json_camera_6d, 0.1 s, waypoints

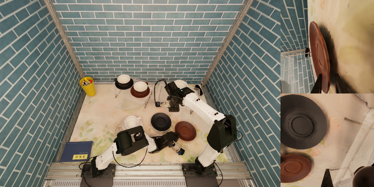R 209 97 870, -1 37 93, 0 -93 37, 0. L 268 301 891, 78 -10 62, -34 76 55, 21. Camera 892, 0 -65 -76
{"right": {"position": [0.209, 0.097, 0.870], "rotation": [-1.000, 0.001, -0.009, -0.004, -0.928, 0.373], "gripper": 0.000}, "left": {"position": [0.268, 0.301, 0.891], "rotation": [0.526, 0.643, -0.557, -0.341, 0.760, 0.554], "gripper": 0.021}}

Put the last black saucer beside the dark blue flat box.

{"right": {"position": [0.208, 0.097, 0.871], "rotation": [-1.000, 0.003, -0.005, -0.005, -0.927, 0.375], "gripper": 0.000}, "left": {"position": [0.254, 0.302, 0.875], "rotation": [0.510, 0.644, -0.570, -0.352, 0.761, 0.545], "gripper": 0.022}}
